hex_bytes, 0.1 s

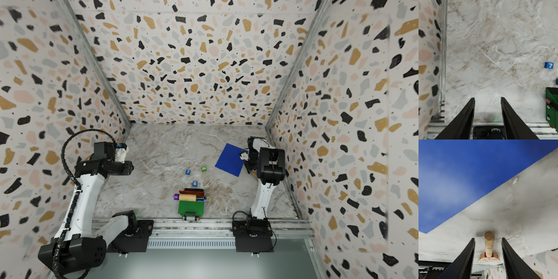R 309 855 462, 13 97 -21, 86 0 50, 44. L -387 674 366, 0 87 48, 100 -1 1, 43. Camera 872, 3 76 64, 100 -4 0

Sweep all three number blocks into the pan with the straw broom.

8038047FB7FA80880592E800800800800800800886
